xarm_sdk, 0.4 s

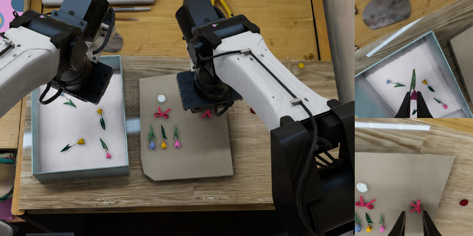R 329 -38 47, 3 -1 -100, 38 -93 1, 26. L 308 172 71, 17 -4 -98, -23 -97 0, 11. Camera 2 0 851, 34 1 -94, 18 -98 6
right.set_servo_cartesian([329.4, -38.1, 46.7, 179.2, -1.2, 22.2])
right.set_gripper_position(236)
left.set_servo_cartesian([308.0, 172.4, 70.5, -179.9, -10.1, -13.6])
left.set_gripper_position(99)

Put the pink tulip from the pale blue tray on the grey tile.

right.set_servo_cartesian([384.1, -107.1, 79.2, 179.9, -1.3, 14.3])
right.set_gripper_position(234)
left.set_servo_cartesian([284.9, 100.1, 120.0, -179.9, -9.9, 5.7])
left.set_gripper_position(61)
